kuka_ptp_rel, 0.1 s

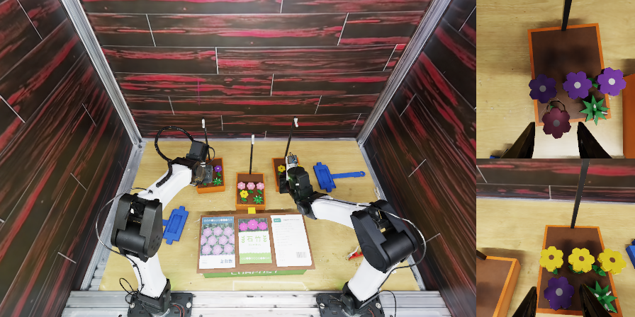R joints 26 101 51 18 17 11, 444 -140 113, 86 10 -51, 11 -99 0, 44. L joints -17 105 79 -35 -7 -14, 439 203 116, 49 0 -87, 1 -100 1, 45. Camera -116 53 914, 63 0 -78, 0 -100 0

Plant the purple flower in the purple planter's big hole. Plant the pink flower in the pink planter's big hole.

R: PTP_REL {A1 -0.01, A2 0.28, A3 -0.16, A4 0.52, A5 -0.01, A6 0.00}
R: GRIP(43.9)
L: PTP_REL {A1 0.02, A2 0.16, A3 -0.20, A4 0.43, A5 0.00, A6 0.02}
L: GRIP(44.0)
